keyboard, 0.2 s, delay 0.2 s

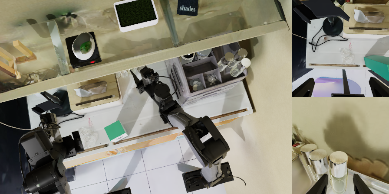R -39 1002 342, -61 14 78, 79 0 61, 42. L -272 837 46, -12 89 43, 96 0 27, 92. Camera 1096, 0 98 22, 100 0 0

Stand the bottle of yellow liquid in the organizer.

R> a5 w6
